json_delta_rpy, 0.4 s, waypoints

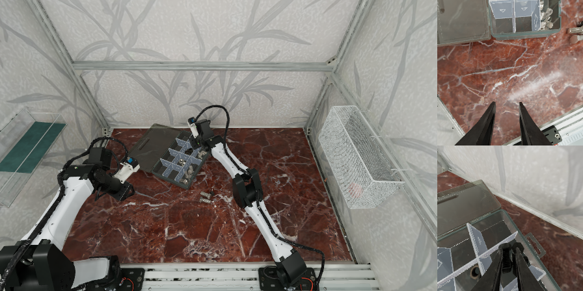R 619 64 60, 67 45 -59, 56 -83 0, 19. L 272 282 148, 30 -19 -94, -49 -87 2, 34. Camera -118 -62 888, 64 0 -77, 0 -100 0

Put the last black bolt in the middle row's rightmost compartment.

{"right": {"position": {"x": -22.3, "y": -17.6, "z": 31.2}, "rotation": {"roll": -2.1, "pitch": 3.0, "yaw": 1.7}, "grip": 0.25}, "left": {"position": {"x": 16.3, "y": -51.2, "z": -11.3}, "rotation": {"roll": 0.5, "pitch": 1.5, "yaw": 2.8}, "grip": 0.50}}
